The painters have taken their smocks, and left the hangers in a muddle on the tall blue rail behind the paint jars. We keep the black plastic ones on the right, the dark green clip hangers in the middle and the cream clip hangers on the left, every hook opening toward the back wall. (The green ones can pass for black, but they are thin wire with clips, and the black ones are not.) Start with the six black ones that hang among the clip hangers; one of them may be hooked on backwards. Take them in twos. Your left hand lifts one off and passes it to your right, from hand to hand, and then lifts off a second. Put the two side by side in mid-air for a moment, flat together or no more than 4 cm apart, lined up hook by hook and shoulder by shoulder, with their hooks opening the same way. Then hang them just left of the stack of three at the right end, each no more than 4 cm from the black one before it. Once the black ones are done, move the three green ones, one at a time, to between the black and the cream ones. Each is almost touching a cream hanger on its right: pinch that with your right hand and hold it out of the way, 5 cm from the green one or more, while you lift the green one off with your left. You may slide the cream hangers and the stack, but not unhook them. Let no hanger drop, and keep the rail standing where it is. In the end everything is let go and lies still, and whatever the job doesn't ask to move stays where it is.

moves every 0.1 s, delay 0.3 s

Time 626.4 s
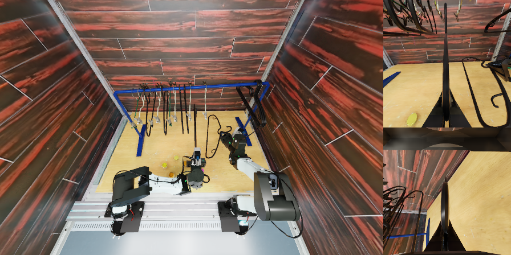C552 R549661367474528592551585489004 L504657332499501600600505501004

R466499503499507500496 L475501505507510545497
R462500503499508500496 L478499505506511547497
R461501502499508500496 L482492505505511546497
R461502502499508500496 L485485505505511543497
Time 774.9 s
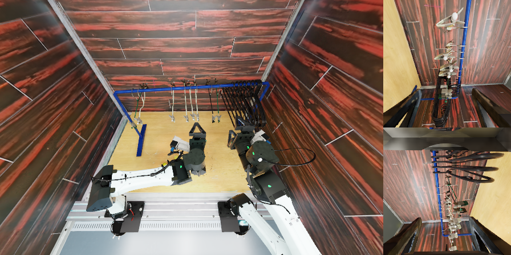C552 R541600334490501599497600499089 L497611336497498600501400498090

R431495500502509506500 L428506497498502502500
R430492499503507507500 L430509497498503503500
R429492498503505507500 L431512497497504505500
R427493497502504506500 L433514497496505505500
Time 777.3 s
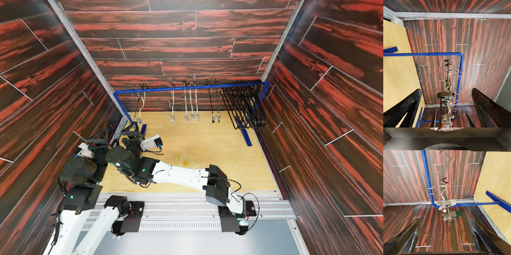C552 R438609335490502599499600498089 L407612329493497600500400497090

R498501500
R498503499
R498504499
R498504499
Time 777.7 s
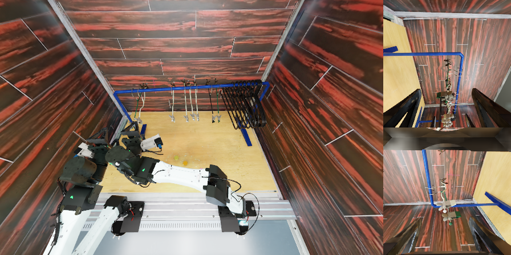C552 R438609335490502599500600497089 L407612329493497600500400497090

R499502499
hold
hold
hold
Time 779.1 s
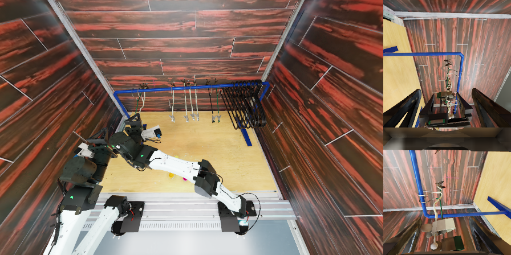C552 R435612352495504600500600496089 L407612329493497600500400497090

R501494501501499501470 L499500501500499501500
R503491503501499502489 L497500502500497501500
R515489504502499504489 L501497501501490501500
R526487505503499505490 L508494500502485500500
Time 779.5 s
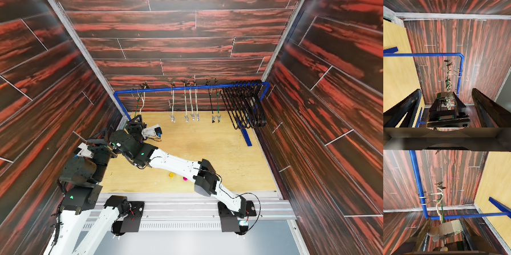C552 R435612352495504600500600496053 L406612329492497600500400497090

R539488505502499504490 L527491502503488499500
R546487505501500501490 L532489503504487497500
R547488506 L536491504503491498500
R546489505501502501490 L538493504502495498500
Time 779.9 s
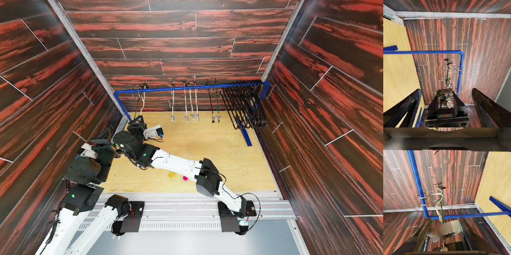C552 R439613352493503600498600496051 L414612329492497600500400497090

R531490502501501500490 L523494502501498499500
R517492500500501499490 L511495501501501499500
R509491499 L501491499
R508491499 L501491499
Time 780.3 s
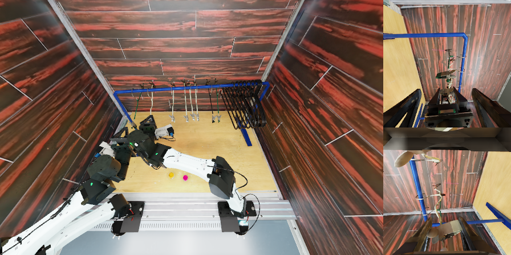C552 R452614354495505600500600495050 L430614331493499600502400499090

R508491499 L500491499
R508490499 L501492500
R508490499 L501492500
R508490499 L501492500
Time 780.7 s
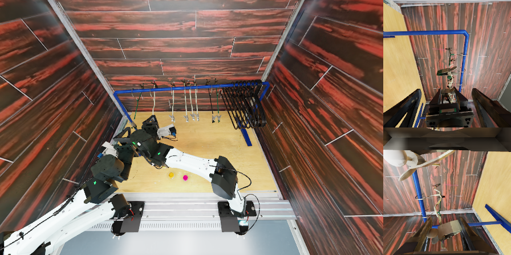C552 R452614354495505600501600495050 L430614331493499600502400499090

R507491499 L501493500
R507491500 L501493500
R506492500 L501496500
R504493500 L501498501
R501496500 L502500501
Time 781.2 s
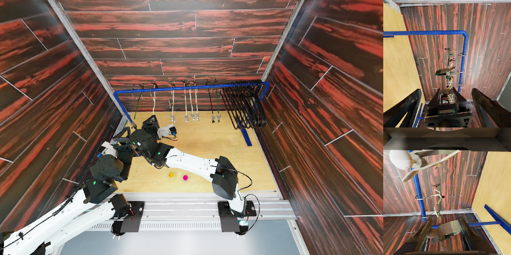C552 R453613353495505600502600495050 L429612331493498600501400498090

hold
hold
hold
hold
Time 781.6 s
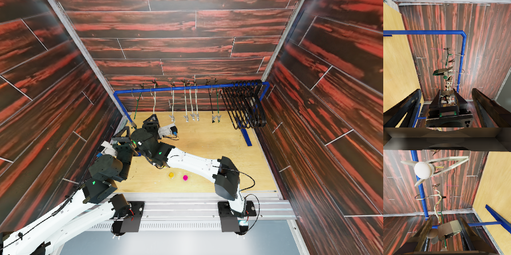C552 R454611353495505600501600495049 L430611331493497600500400497090

hold
R506500501501503503490 L505496513502504500500
R513501502502506504490 L509491527504507499500
R512505502501505502490 L505492537503505499500
R510506501500503500490 L504494538502504499500
R507501499500502500495 L502495532502503499500
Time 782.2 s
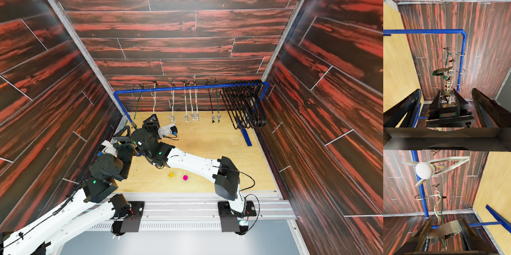C552 R454612353496504600500600496049 L429611334493496600501400496090

R504496497 L500495528502502498500
R503496497 L498497515501501499500
R502496497501501501506 L497498504501499499500
R502497497 L498498497
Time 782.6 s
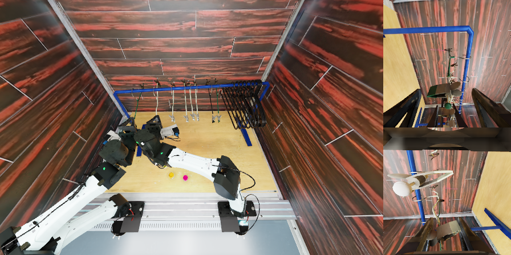C552 R457614355499504600502600496046 L429613347494499600503400499090

R501497497 L498498497
R500497498 L498498497
R500498498 L497498497
R499498498 L497498497
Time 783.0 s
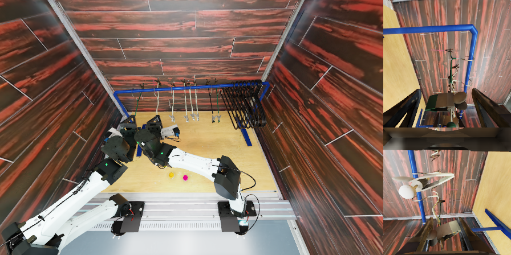C552 R457614355500504600501600496046 L429613349494499600504400499090

R499498498 L497498497
R499499498 L498499497
R499499498 L498500498
R499499498 L498502499
R499499498 L500503500
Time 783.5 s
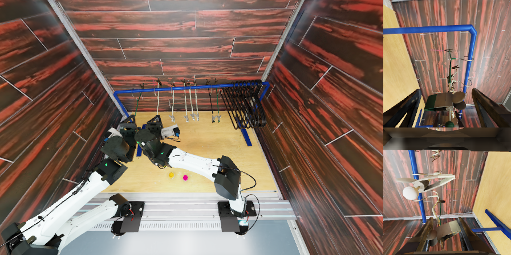C552 R457614355500504600501600496046 L429612349493498600503400499090

R499499499 L500504500
R499498499 L500504500
R499499499 L501504500
R499499499 L501504500
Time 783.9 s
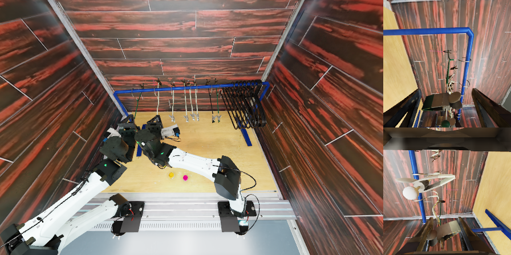C552 R457614355500504600501600496046 L428611349492497600503400497090

L501503500
hold
hold
hold
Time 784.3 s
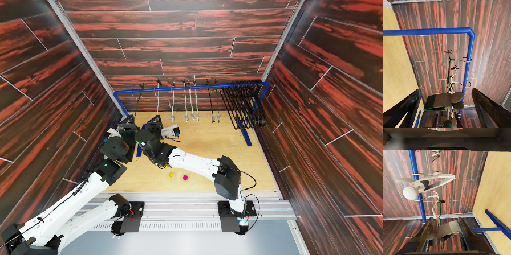C552 R457614355500504600501600496046 L428612349492498600503400498090

hold
R501497499500500501514
R501495499500500501510
R504493501499500500539
R507495505498500498532
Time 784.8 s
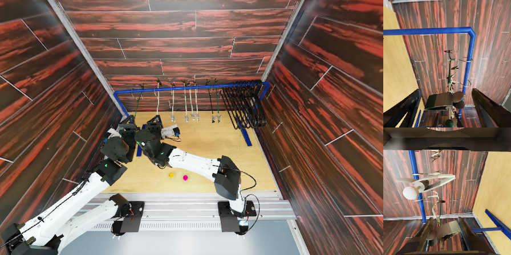C552 R457614354500504600501600496048 L428612349492498600503400498090

R505500506498501497518
R503504508498501498500
R502507509498501498500
R501508509498501497500
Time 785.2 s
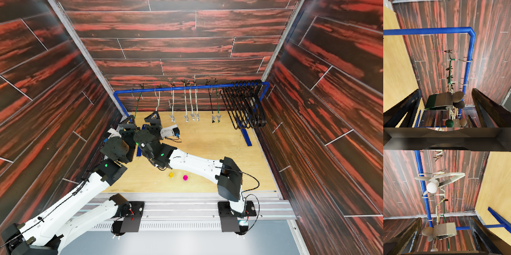C552 R458610352499502600498600498089 L428612349492498600503400498090

R501508509498501497500
R501508509498501497500
R502508509498501497500
R502508509498501497500
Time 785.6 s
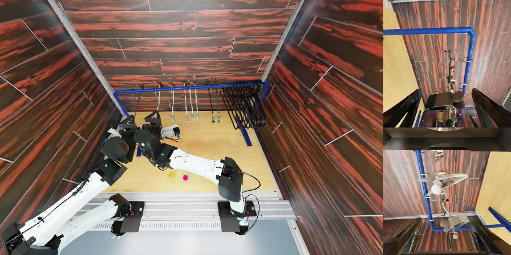C552 R458609352499502600498600498089 L428612349492498600503400498090

R501508509498501497500
R500507508
R500507507
R499509505
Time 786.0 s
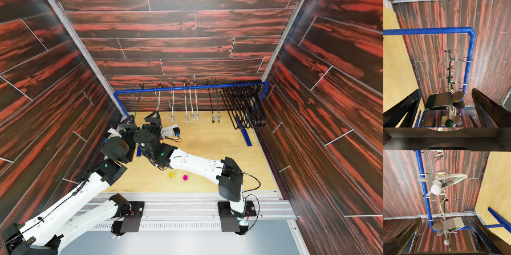C552 R458609352499503600498600497089 L428612349492498600503400498090

R497509503
R496508501
R496507501
R496506501
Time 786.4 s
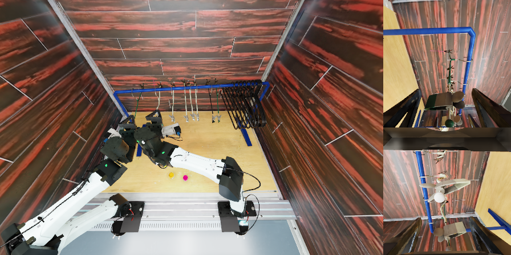C552 R459609353500503600499600497089 L428612349492498600503400498090

R498504500
hold
hold
hold
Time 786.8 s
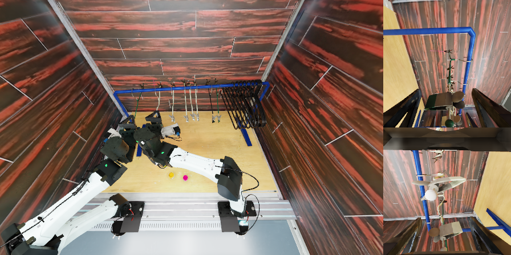C552 R458611354500504600500600496089 L428612349492498600503400498090

R497499494
R494498488500501500500
R495498492
R495497494501500501500
R498497498501500501460
R501497499501501500460
R501497499501501500475
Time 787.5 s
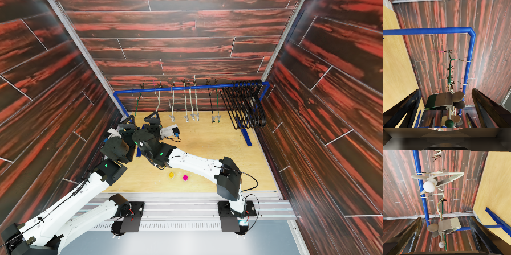C552 R457611352499504600501600496089 L428612349492498600503400498090

R500498499501501500492
R500498499501501500493
R501498499500501500493
hold
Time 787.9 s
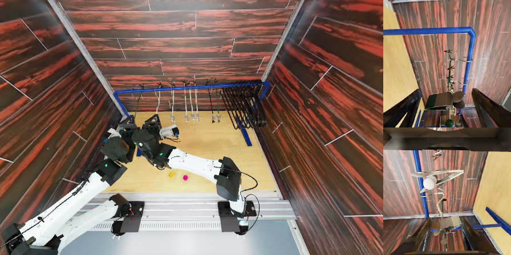C552 R457611352499504600500600496054 L428612349492498600503400498090

hold
hold
hold
hold
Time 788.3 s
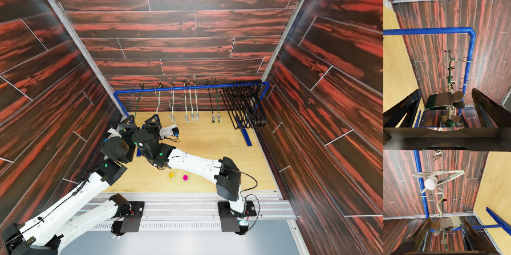C552 R457611352500504600500600496054 L428612349492498600503400498090

hold
hold
hold
hold
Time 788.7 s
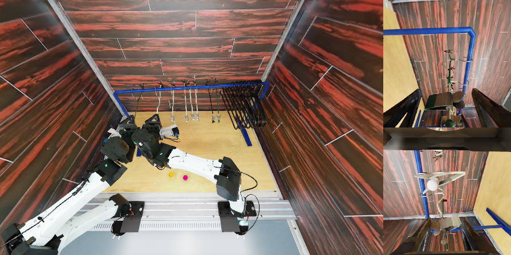C552 R457610352500504600500600496054 L428612349492498600503400498090

hold
hold
hold
L499500497
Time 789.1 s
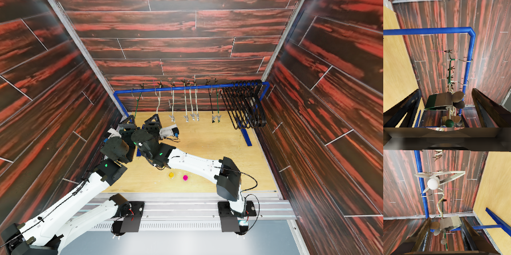C552 R457611352500504600501600496054 L428612349492498600503400498090

L499501493
L500500495
L500499497
L499500500499500500460
L500500501499500500460
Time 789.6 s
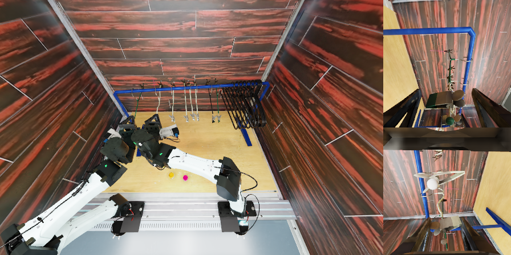C552 R457611352500504600500600496054 L429612347493497600502400498090

L499498500499500500469
L498495499500500500489
L497493498498501501489
L495491496497501502490
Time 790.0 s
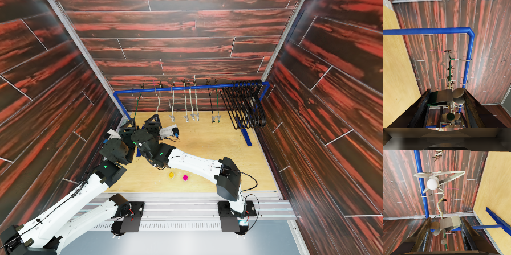C552 R457611352500504600500600496054 L428612347493497600502400498054

L494485496499500501490
L495480496501500500490
L496481498
L496482498
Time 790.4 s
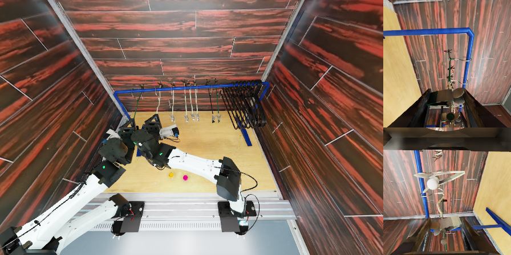C552 R457611352500504600500600496054 L428612346493499600503400500054

L496483498503500498490
L496483498504500498490
L496483499504500498490
L496483499504500498490
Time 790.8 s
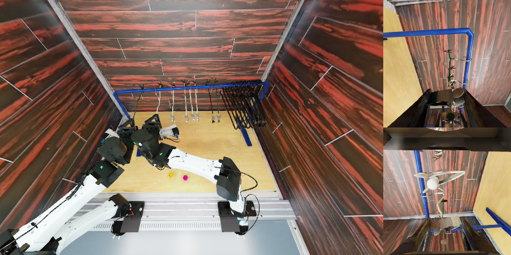C552 R457611352500504600500600496054 L428611346493501600504400501054

L498484498503501498490
L500488498503501499490
L501494499
hold
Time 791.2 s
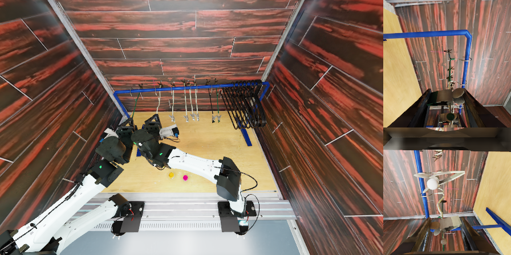C552 R457611352500504600500600496054 L427609346492499600503400499054

hold
hold
hold
hold
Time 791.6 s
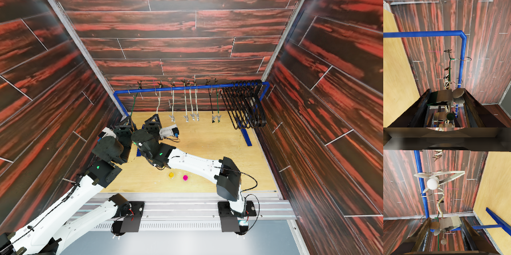C552 R457611352500504600500600496054 L427607346493497600502400498054

L500496496499500501490
L500491491497500501490
L499485486498499501490
L496481482
L494492476498496502490
L492504472496494504490
L493510466497493502490
